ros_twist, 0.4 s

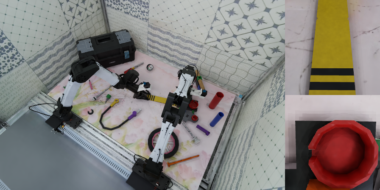R 493 -279 50, 9 -29 -95, -95 -31 1, 35. L 400 -39 14, 25 -80 -54, -95 -30 0, 39. Camera -131 -339 964, 46 30 -84, 54 -84 0

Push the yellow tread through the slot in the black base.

right_twist: {linear: {x: 0.001, y: -0.001, z: 0.000}, angular: {x: 0.00, y: 0.00, z: 0.00}}
right_gripper: {position: 0.000}
left_twist: {linear: {x: 0.019, y: -0.054, z: 0.001}, angular: {x: 0.01, y: 0.00, z: 0.00}}
left_gripper: {position: 0.000}
